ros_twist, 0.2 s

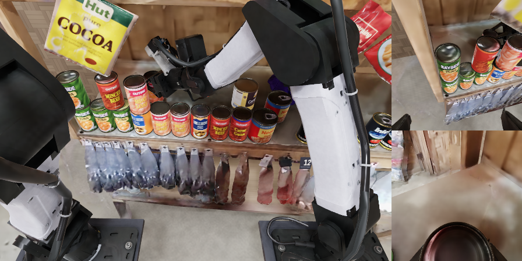R 442 151 89, 50 77 -40, 83 -56 -2, 54. L 203 355 222, 84 -26 -48, -29 -96 1, 85. Camera -129 12 494, 67 1 -74, 2 -100 0

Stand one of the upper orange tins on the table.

right_twist: {linear: {x: -0.007, y: 0.002, z: -0.034}, angular: {x: -0.02, y: 0.00, z: 0.03}}
right_gripper: {position: 0.042}
left_twist: {linear: {x: 0.000, y: 0.000, z: 0.000}, angular: {x: 0.00, y: 0.00, z: 0.00}}
left_gripper: {position: 0.086}
